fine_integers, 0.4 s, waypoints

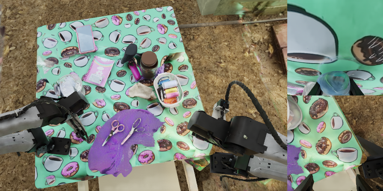R 100 -228 139, 23 3 -97, -28 -95 -9, 67. L 160 311 15, 33 14 -93, -53 84 -7, 41. Camera -17 -24 810, 33 4 -94, 10 -99 -1
10033,-22778,13927,-30253,4546,-3382,6678,15960,31103,1453,-7902,26607,521,4085

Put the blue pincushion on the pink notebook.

10030,-22772,13927,-30254,4539,-3353,6719,15392,28797,4099,-8175,26514,370,3429
